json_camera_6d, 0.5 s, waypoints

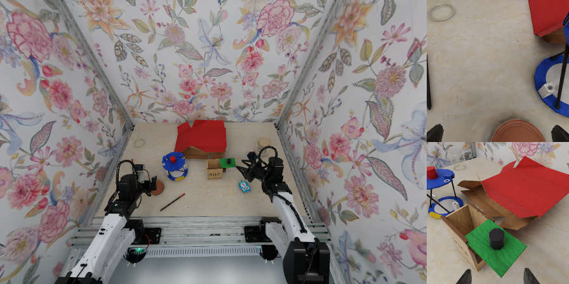R 141 116 796, -70 -29 65, 68 -57 47, 45. L -358 193 835, -2 -28 96, 100 1 2, 94. Camera 881, 0 -63 -78
{"right": {"position": [0.141, 0.116, 0.796], "rotation": [-0.232, -0.770, -0.594, 0.677, -0.566, 0.470], "gripper": 0.045}, "left": {"position": [-0.358, 0.193, 0.835], "rotation": [0.016, -0.959, -0.283, 1.000, 0.010, 0.024], "gripper": 0.094}}

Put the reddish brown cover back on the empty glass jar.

{"right": {"position": [0.141, 0.116, 0.796], "rotation": [-0.232, -0.771, -0.594, 0.678, -0.566, 0.469], "gripper": 0.045}, "left": {"position": [-0.333, 0.256, 0.837], "rotation": [0.077, -0.978, -0.194, 0.993, 0.093, -0.075], "gripper": 0.095}}
